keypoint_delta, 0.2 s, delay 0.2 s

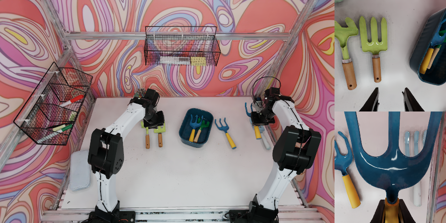R 477 771 555, 4 97 24, 100 -4 -1, 19. L -42 759 534, 32 92 22, 94 -34 4, 36. Camera 899, 0 77 64, 100 0 0

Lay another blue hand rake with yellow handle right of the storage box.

R529584514507505468469508472 L500500500504498500496502500
